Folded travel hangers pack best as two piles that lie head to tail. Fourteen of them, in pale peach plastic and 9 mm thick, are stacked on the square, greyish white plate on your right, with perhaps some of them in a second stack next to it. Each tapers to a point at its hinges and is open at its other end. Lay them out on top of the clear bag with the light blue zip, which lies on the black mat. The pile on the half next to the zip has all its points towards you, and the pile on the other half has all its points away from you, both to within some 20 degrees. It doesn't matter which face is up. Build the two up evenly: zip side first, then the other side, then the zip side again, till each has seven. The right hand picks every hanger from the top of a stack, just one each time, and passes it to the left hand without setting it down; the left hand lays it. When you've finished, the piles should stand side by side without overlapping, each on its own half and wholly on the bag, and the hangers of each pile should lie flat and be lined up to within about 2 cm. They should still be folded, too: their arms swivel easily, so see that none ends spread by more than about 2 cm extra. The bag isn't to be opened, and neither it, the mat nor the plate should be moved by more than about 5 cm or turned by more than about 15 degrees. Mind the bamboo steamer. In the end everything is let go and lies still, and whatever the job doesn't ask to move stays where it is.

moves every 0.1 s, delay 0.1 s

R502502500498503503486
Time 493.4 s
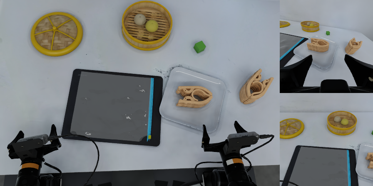C569 R577698297496541591599487510100 L425703292487546588402508481100

R505504500495506507486
R507505499492509511492
R509504499491511514500
R510501499489513514500
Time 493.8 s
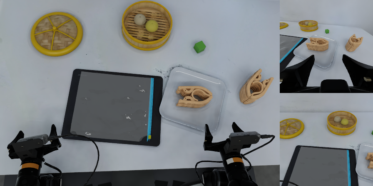C569 R577699297498546589600495505086 L425703292487546588402508481100

R512500500488515514500
R512497501487515515500
R511495501487515516500
R509492503487516517500
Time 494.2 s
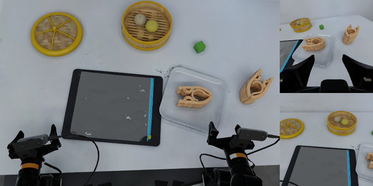C569 R581699297503558582599510489086 L425703292487546588402508481100

R509491504487516517500
R509489507487516515500
R508487509486516515500
R506487512486518515500
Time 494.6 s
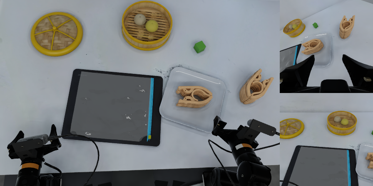C569 R584695299504570572592525470086 L425703292487546588402508481100

R506487514485518514500
R505488517486519512500
R504489520486519511500
R499492522486519511500
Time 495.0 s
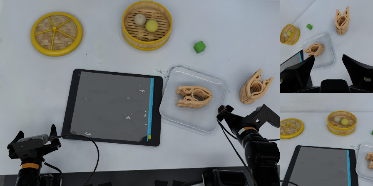C569 R584691304504581559579533449086 L425703292487546588402508481100

R497494524485520510500
R491497525485520509500
R488499526486520509500
R484503525487521508500
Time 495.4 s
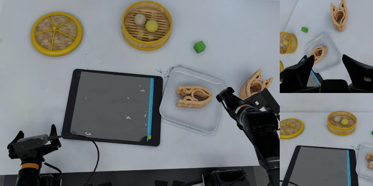C569 R581688312504590544562532428086 L425703292487546588402508481100

R481506524487521508500
R477510522486521507500
R475511521487522507500
R472514518487522506500
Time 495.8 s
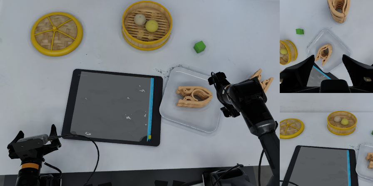C569 R574690321503596529540526412086 L425703292487546588402508481100

R470515515486522506500
R469517512486522506500
R472517508488520506500
R478514504490515505500
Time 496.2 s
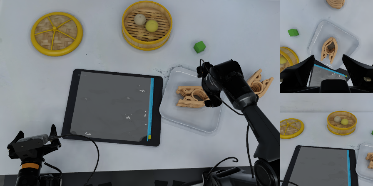C569 R564695327502599516517515403086 L425703292487546588402508481100

R483513502491512503500
R486512501492510502500
R488512500493509502500
R490510500494508501500
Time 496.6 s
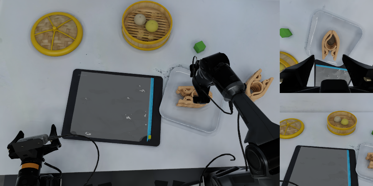C569 R558699329499600508504508400086 L425703292487546588402508481100

R494507499495505501500
R497507498495503500500
R499508497495501499500
R500510497495501499500
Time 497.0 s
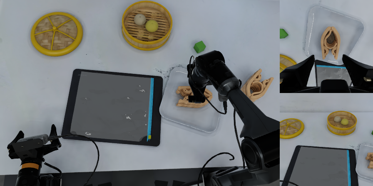C569 R555701329499600504499504400086 L425703292487546588402508481100

R500511497495501499500
R500509497496501499500
R501506497496501499500
R501504497
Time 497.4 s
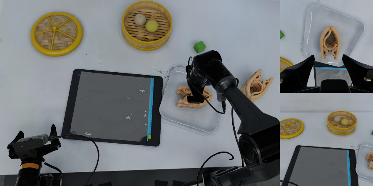C569 R555704329500600501499501400086 L425703292487546588402508481100

R501503497
R501502497
R501501497
R501501498
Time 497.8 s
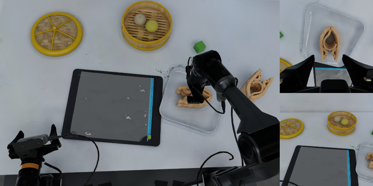C569 R555704329500600500498500400086 L425703292487546588402508481100

hold
hold
hold
hold
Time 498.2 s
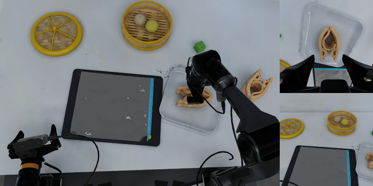C569 R555705328500600499498499400086 L425703292487546588402508481100

R499507499
R499514498
R499517498
R499517499
R499513501
R499511502
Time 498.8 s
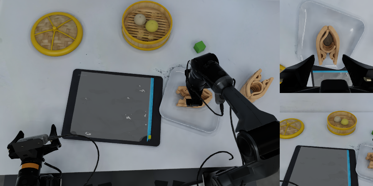C569 R556709327501600497497498400086 L425703292487546588402508481100

R499508502
R499506501
R499505501
R499504501
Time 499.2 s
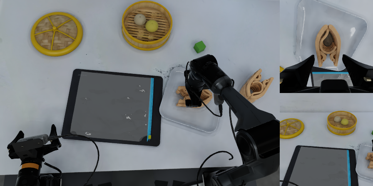C569 R555711327501600498497498400086 L425703292487546588402508481100

R500503501
R500503501
R499503501502500501471
R500502501502500501471
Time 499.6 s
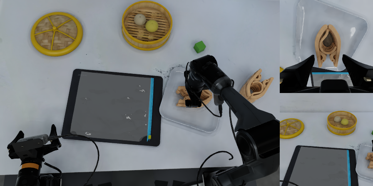C569 R555711327500600498497498400080 L425703292487546588402508481100

R500501501501500500484
R500500501501500500494
R500500500500500500494
R500500500500500500494
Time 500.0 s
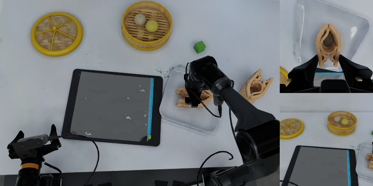C569 R555712327500600499497499400063 L425703292487546588402508481100

R498493498500501503504 L509493501500505498500
R496486496500502505500 L519486501500510497500
R490474492500503510500 L531478501500515494500
R486466488500504513500 L538472500500519493500
R479463483499504517500 L544470498499522492500
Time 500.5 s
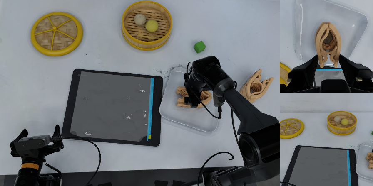C569 R553708326494600500494499400063 L431699292497546589401511491100

R473464480498504520500 L547469496499524492500
R467466477497505523500 L548468494499525491500
R464467475497505524500 L549467492500525491500
R462467472496505525500 L549466490500524490500
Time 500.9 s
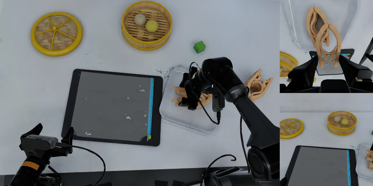C569 R544697321472596500488496401063 L445690291525545586404520517100

R461466470495505525500 L548465489500524490500
R460465469495504525500 L548461488501525490500
R460464469494504525500 L548458487501525490500
R460463468494504526500 L546454488500525490500
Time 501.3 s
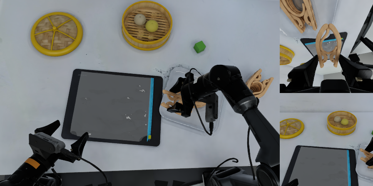C569 R533687312447585499483489402063 L460679288551541576414529542100

R461462469494504526500 L545452488500524489500
R463460470494504526500 L544452489500524489500
R464458473494504526500 L542453489500524489500
R468456476494504526500 L538456490500524488500
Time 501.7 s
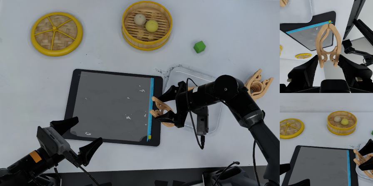C569 R521676301426568496484477404063 L474665285573534559432537563100

R470454477494504526500 L536458489501525487500
R474452478493503527500 L534461488502525486500
R477451479493503527500 L532464488502524485500
R481450482493503526500 L529469489501523486500
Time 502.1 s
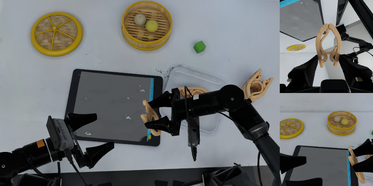C569 R512663294411545495488465407063 L485653282589524538455544578100

R484451484494502525500 L527472489501523486500
R489462489496501519500 L519479490501517489500
R492466491496501516500 L517481491501515490500
R495469492497501515500 L515483493500513491500
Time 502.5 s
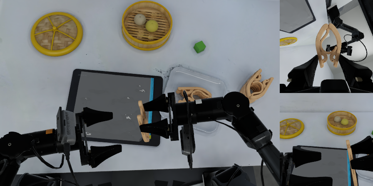C569 R507651289403523495494456410063 L493647280597512519477548585100

R495470492497501514500 L515484494500513491500
R496474493498500512500 L512486495500511492500
R497477494499500510500 L510489497500507494500
R499480495499500508500 L509491498500504496500
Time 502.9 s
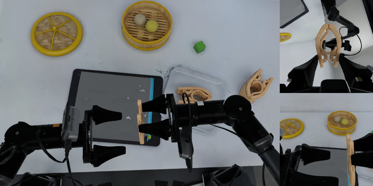C569 R506644287401510496499452412063 L497644279599506508490549587100

R499482495500500507500 L508492500500503498500
R499483496500500507500 L507494503
R499484496499500506500 L506494504
R499484496499500506500 L506495504
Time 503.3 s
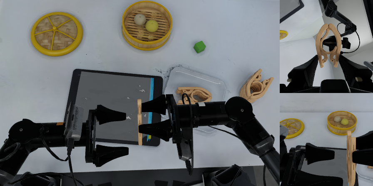C569 R505640286400505496501451413063 L499644279600505505493549587100

R499484496500500506500 L506495504
R500486496500500505500 L505495503
R500489497500500504500 L504495502
R500492498500500503500 L503494502
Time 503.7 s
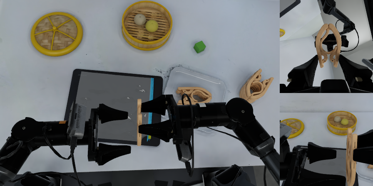C569 R505638285400501496503450413063 L500644279600505505493549587100

R500493498 L502494501
R500493499 L502494501
R500493498 L502495501
R500494499 L502496501
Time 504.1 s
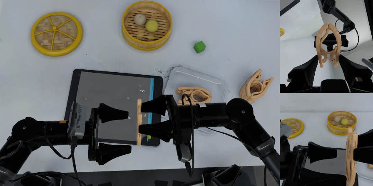C569 R505637285400500496503450414063 L500643280600504505493549587100

R500495499 L501497501
R500497500
R501498500
R501498499
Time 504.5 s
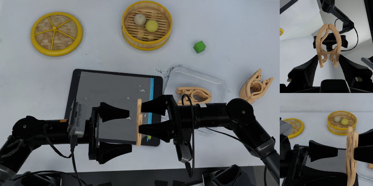C569 R505636285400499496504449414063 L500642280600503505494549587100

hold
hold
hold
hold
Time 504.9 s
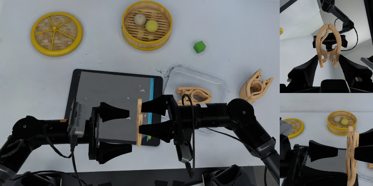C569 R505636285400499496504450414063 L501642280600503505494549587100

hold
L508502500499501500494
L516503500499502500494
L518504501
L517504503500500500500
L512503503
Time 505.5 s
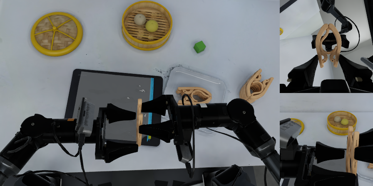C569 R505636285400499496504450414063 L505643280600503502496551586095

L508502502
L504500501
L502500501
L501500501500500500467
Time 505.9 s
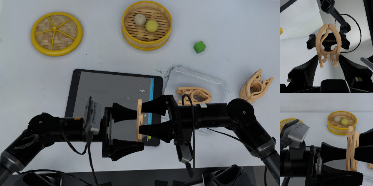C569 R505636285400499496504450414063 L508645281600504502496551586094

L501500501500500500467
L501500501500500500481
L500501501501500500493
L500500501500500500493
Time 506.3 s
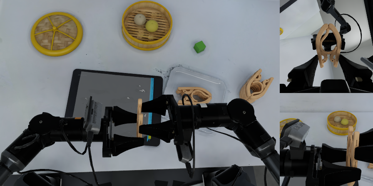C569 R505636285400499496504450413063 L508644281600504502497551586069

L500500501500500500493
R500500500500500500523
R500500500500500500523
R504500501500500500514 L496500500
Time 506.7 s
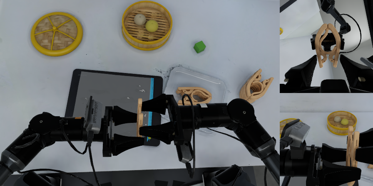C569 R505636285400499496504450413077 L508645281600504502496552586069

R508501501 L492499499
R513509502501501496500 L480506503499497503490
R517518503503502492500 L470514506497494507490
R513518503502502492500 L476513502496496507504
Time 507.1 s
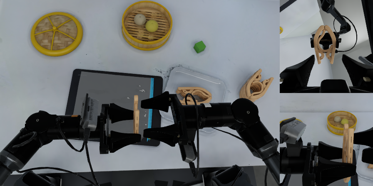C569 R508635285400499496504452412085 L505645283600505506493551586068

R512527506502503489500 L480520505493495510500
R513533509503504485500 L480526510491494513500
R511531509503504486500 L483524510493494512500
R512535511504503484500 L483525513492494514490
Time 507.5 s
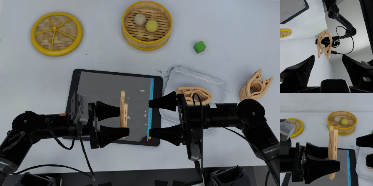C569 R512642287400510500496456410085 L497651288598516513480556581068

R514540515504503482500 L483526517491494515490
R512535513503502484500 L486521515492495513504
R514538516504502482500 L486522518491495513500
R516540519504501480500 L486524522490494515500
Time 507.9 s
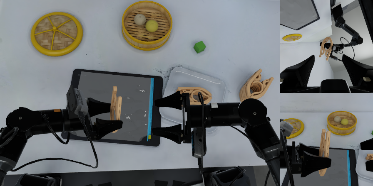C569 R516651290403525504487462408085 L492658293593531518467557575068

R514535518504501482500 L488521518491495513500
R516536520503500481500 L488521520490493514500
R518537522503499480500 L488522523490492516500
R517531520503499483500 L490518520492493514490
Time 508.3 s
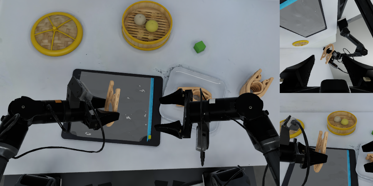C569 R520661295410543505480468407085 L488665300587546518454560566068

R519533520503498481500 L492519521492492515490
R522535521503497479500 L493520521491492516504
R518530517503497483500 L495516518492493513500
R521531518502497482500 L497518518492492514500
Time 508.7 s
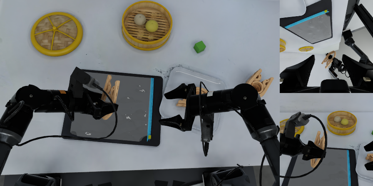C569 R525670301419559505477476406085 L486671306577561518440558556068

R523533521502496480500 L500519518491491516500
R520527518502497483500 L501515514493492513500
R522528518502495481500 L503517514493491515500
R525530520502494479500 L507519513493491517490
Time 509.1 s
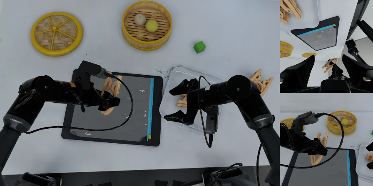C569 R531678306431572503477482404085 L486676311565574516428553545068

R520525516502495483500 L506515511495492513490
R523527516501494482500 L509518510494491514504
R525528519502493479500 L513521509494490516500
R521523515502494483500 L511516507495491513500
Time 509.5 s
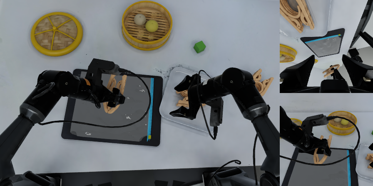C569 R537685312444583502479488403085 L489682314551585513418544536068

R523524516502494481500 L512521503495490514490
R525526520501493479500 L515526500494490516490
R528529523501491476500 L518534496493489519504
R530529523501491475500 L517537494492488520500
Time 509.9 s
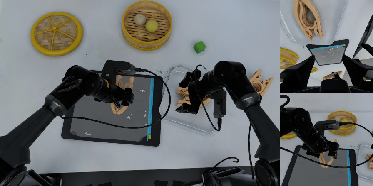C569 R543692318462592500484493401085 L495691315535593510408532524068

R523522516501493481500 L510527495495491515500
R521519515501494483500 L508526494496491515490
R519518515501494484500 L507526493496491514504
R517517514501495485500 L507525493496491513500
